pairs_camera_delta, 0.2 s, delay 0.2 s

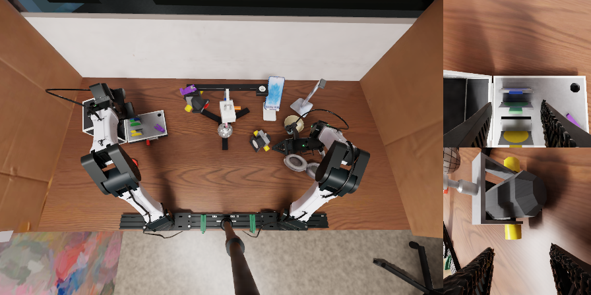R 264 -3 901, -77 9 63, 62 -12 78, 53. L -428 -159 866, -13 -17 98, 98 -20 10, 48. Camera 902, 2 -33 -94

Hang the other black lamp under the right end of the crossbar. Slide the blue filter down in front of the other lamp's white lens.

R: position x=-5 y=-4 z=-3 rotation rx=-0.8 ry=-1.4 rz=+1.4 grip=+1 | L: position x=-1 y=+1 z=+2 rotation rx=-0.3 ry=-0.4 rz=-0.3 grip=+1
